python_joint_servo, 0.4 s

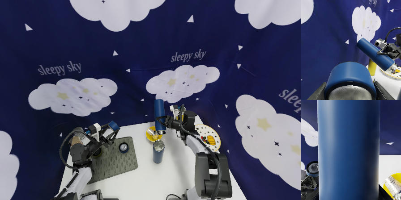R joints -2 92 51 20 -63 41, 397 -93 225, 46 88 -16, 40 -36 -85, 65. L joints 15 65 18 62 56 -16, 310 167 271, 74 -66 14, -67 -74 7, 65. Camera -59 -38 865, 70 0 -72, 0 -100 0
right.servo_j([-0.042, 1.599, 0.888, 0.345, -1.096, 0.709])
right.gripper.move(0.065)
left.servo_j([0.259, 1.135, 0.314, 1.075, 0.977, -0.283])
left.gripper.move(0.065)

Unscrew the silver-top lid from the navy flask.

right.servo_j([-0.099, 1.491, 0.930, 0.110, -1.072, 0.922])
right.gripper.move(0.024)
left.gripper.move(0.024)
